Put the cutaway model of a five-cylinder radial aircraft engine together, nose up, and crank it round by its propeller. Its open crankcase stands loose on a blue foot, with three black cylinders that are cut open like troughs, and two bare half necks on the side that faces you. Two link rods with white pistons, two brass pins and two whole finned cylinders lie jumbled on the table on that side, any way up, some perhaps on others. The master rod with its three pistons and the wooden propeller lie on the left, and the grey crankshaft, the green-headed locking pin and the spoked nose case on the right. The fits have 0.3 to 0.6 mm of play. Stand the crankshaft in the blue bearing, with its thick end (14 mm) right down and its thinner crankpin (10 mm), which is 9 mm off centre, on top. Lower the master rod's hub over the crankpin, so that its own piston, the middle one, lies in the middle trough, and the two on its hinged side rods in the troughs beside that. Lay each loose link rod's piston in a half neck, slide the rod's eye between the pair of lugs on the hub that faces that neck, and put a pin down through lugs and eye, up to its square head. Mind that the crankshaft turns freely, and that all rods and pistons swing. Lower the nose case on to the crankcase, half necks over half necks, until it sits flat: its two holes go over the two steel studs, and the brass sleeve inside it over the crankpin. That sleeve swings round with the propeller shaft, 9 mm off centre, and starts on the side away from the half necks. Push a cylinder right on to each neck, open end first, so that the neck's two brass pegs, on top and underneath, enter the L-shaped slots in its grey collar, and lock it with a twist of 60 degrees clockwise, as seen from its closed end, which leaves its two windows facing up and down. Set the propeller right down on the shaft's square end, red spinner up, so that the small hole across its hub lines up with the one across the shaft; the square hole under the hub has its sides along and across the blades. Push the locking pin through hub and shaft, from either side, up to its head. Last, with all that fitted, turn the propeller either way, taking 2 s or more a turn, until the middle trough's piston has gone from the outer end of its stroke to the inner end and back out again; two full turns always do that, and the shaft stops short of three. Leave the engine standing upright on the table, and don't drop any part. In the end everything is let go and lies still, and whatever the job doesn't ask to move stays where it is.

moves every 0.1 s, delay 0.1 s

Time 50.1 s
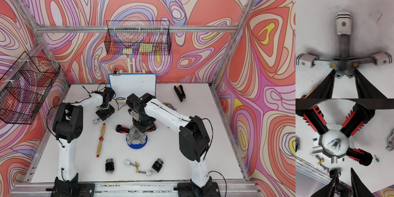C550 R501688346497600504575500566027 L431718385486598510569502573041

R532493509511513506500 L517458493504507500490
R531493510511513506500 L524449489505510500490
R533493509511513505500 L529439486506512499490
R522494509509509504500 L523443491507509499490
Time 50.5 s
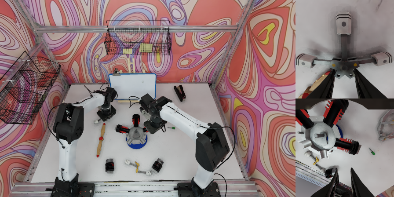C550 R512686346493599511582499557027 L436713380486599508574505567041

R523494509509509504500 L521443491507509499490
R526496508509510504500 L521446488506510499490
R534497506509512504500 L524445483506512499490
R525495507508509503500 L519451487506509499490
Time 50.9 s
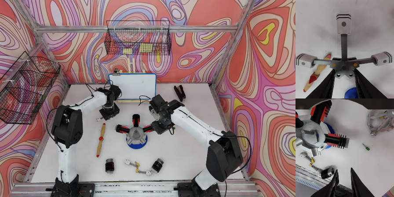C550 R522686346491598517587499549027 L443704377487599510580504560041

R523498508508509503500 L524451485507511498490
R525504509509509503500 L526452483507512498490
R533509506508511503500 L530451478506514498490
R524504507508508503500 L523456484506511498490
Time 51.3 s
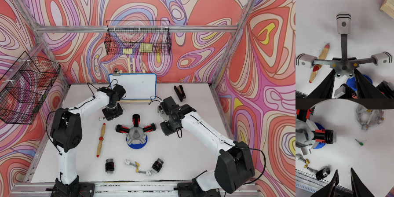C550 R532687345491597523592500539027 L450698371488599512586504550041

R521503510509507503500 L525456483507511498490
R523506510509507504500 L526458481507512498490
R531511508509509504500 L530456477507514498490
R523506508508506503500 L523458483507511498490
